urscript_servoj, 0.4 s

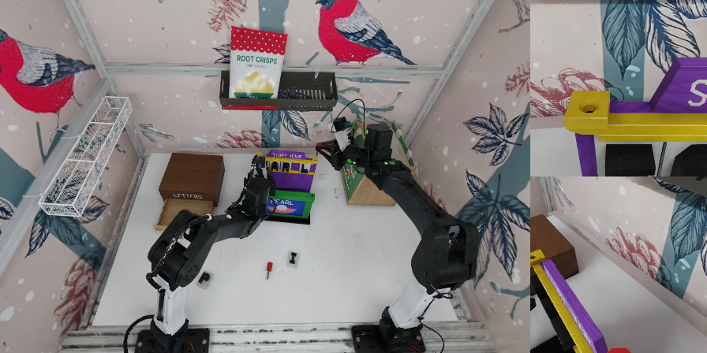R joints 8 100 87 -10 -38 -16, 494 -136 300, 63 71 -32, 75 -67 0, 16. L joints -37 111 63 39 -29 -5, 488 52 194, 98 -11 -16, -11 -99 1, 37. Camera -128 72 919, 63 -3 -78, -2 -100 2
servoj([0.1401, 1.7483, 1.5111, -0.1713, -0.6598, -0.2707]) # right
rq_move(211) # right
servoj([-0.6481, 1.9407, 1.1021, 0.6761, -0.5147, -0.0940]) # left
rq_move(153) # left

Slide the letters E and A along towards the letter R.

rq_move(255) # right
servoj([-0.6339, 2.0024, 1.1676, 0.6679, -0.5002, -0.0874]) # left
rq_move(152) # left
